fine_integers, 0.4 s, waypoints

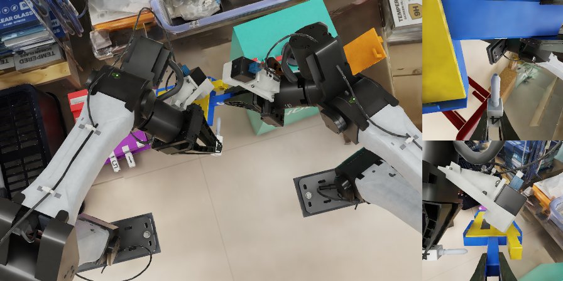R 193 -48 344, 24 82 -52, 94 -33 -8, 14. L 116 3 337, -47 -66 -59, -13 -61 78, 13. Camera -8 36 1157, 16 -4 -99, -23 -97 0
19324,-4754,34374,-19024,-12839,-9972,1388,11585,296,33691,22078,-4068,-4770,1315

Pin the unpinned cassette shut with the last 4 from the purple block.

19319,-4756,34365,-19015,-12853,-9978,0,12207,178,33724,22101,-4073,-4758,0
